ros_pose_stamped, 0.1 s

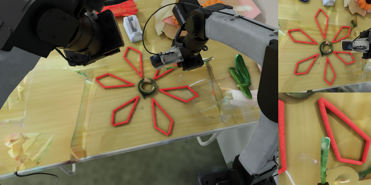R 380 -248 70, 15 3 -99, 99 7 16, 3. L 304 -12 321, 44 -31 -84, 1 -94 34, 27. Camera -4 1 703, 44 -13 -89, -23 -97 3
right_pose: {position: {x: 0.3801, y: -0.2481, z: 0.0703}, orientation: {x: 0.680, y: 0.729, z: 0.063, w: 0.047}}
right_gripper: {position: 0.0029}
left_pose: {position: {x: 0.3039, y: -0.0120, z: 0.3207}, orientation: {x: 0.959, y: 0.042, z: 0.222, w: 0.169}}
left_gripper: {position: 0.0273}

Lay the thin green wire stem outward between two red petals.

right_pose: {position: {x: 0.3747, y: -0.2401, z: 0.0354}, orientation: {x: 0.663, y: 0.748, z: 0.027, w: 0.013}}
right_gripper: {position: 0.0010}
left_pose: {position: {x: 0.3040, y: -0.0119, z: 0.3204}, orientation: {x: 0.960, y: 0.043, z: 0.222, w: 0.168}}
left_gripper: {position: 0.0279}
